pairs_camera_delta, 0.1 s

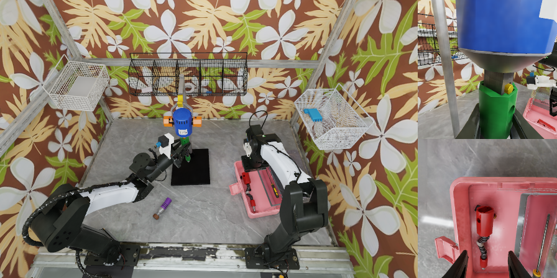R 185 134 861, -2 50 86, 98 -14 11, 44. L -94 13 767, 69 -64 33, 71 54 -44, 32. Camera 871, 0 -64 -77

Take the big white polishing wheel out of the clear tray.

R: position x=+0 y=+0 z=+0 rotation rx=+0.1 ry=+0.0 rz=+0.0 grip=+1 | L: position x=+0 y=-4 z=-3 rotation rx=-0.1 ry=-0.1 rz=+0.1 grip=-12
